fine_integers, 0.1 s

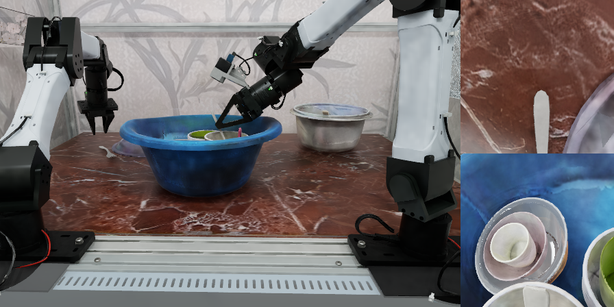R 268 9 145, -8 82 -57, 98 -3 -18, 11. L 536 400 62, 23 16 -96, 58 -82 0, 30. Camera -438 -30 303, 95 3 -31, 3 -100 0
26815,924,14479,-16998,-15002,-6991,1068,53603,40038,6192,-28881,-9178,-4144,3012

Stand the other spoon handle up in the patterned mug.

27142,1068,14154,-16782,-15092,-7205,0,53595,40116,6225,-28872,-9193,-4163,3142
